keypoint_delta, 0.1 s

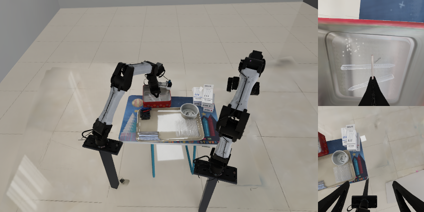R 398 641 796, 14 87 46, 97 -2 -26, 95. L -16 915 1087, 17 98 4, 14 2 -99, 1. Camera 953, 0 68 73, 100 0 0

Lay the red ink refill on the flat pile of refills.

R500500500 L493452489512496524513494515
